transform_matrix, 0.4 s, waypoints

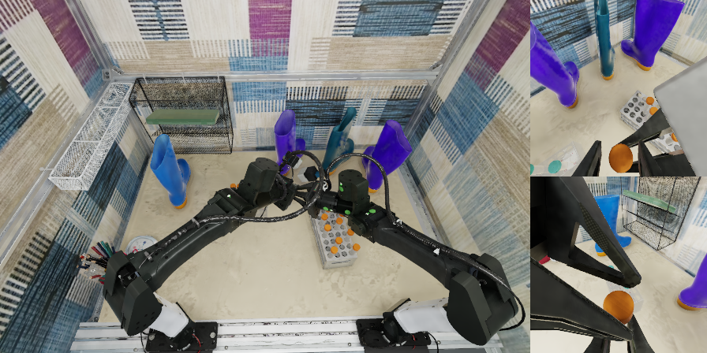R 334 -27 248, 47 83 -29, 87 -49 1, 14. L 337 -18 287, 62 -61 -50, -70 -71 0, 31. Camera -114 60 889, 62 0 -78, -2 -100 -1
right matrix: 0.136 0.870 0.474 0.334 0.253 -0.493 0.832 -0.027 0.958 0.007 -0.287 0.248; gripper: 0.014
left matrix: 0.352 -0.704 0.617 0.337 -0.350 -0.710 -0.611 -0.018 0.868 0.000 -0.496 0.287; gripper: 0.031

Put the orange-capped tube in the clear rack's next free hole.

right matrix: 0.143 0.867 0.478 0.333 0.263 -0.499 0.826 -0.029 0.954 0.008 -0.299 0.245; gripper: 0.008
left matrix: 0.350 -0.707 0.615 0.335 -0.352 -0.708 -0.613 -0.018 0.868 -0.002 -0.496 0.283
